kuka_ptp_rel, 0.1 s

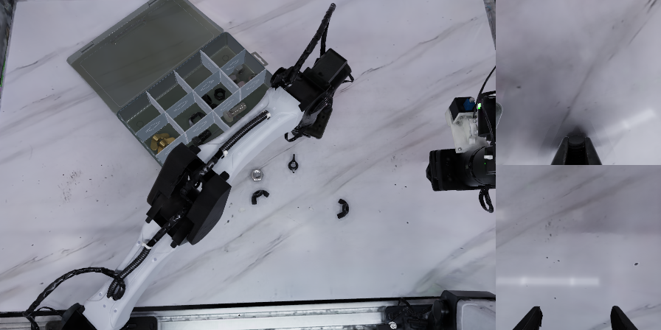R joints -4 73 55 -58 -1 -5, 252 -319 127, 25 0 -97, 2 -100 0, 59. L joints -45 152 136 -60 -4 -19, 409 -87 15, 24 -12 -96, -43 -90 1, 15. Camera 12 40 901, 33 -1 -94, -4 -100 0

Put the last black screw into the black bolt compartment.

R: GRIP(59.7)
L: PTP_REL {A1 0.04, A2 -1.37, A3 1.47, A4 -2.62, A5 -0.11, A6 0.46}
L: GRIP(0.0)
